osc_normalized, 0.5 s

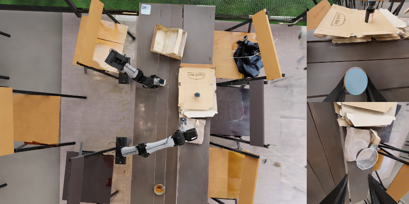R 469 -149 197, 29 1 -96, 96 1 29, 46. L 293 216 51, 81 -5 -58, -7 -100 0, 37. Camera 228 8 1987, 0 3 -100, 100 4 0

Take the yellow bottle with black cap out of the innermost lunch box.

[0.000, 0.000, 0.000, 0.000, 0.000, 0.000, 0.02, 0.001, 0.002, -0.004, 0.002, 0.004, -0.002, 0.45]
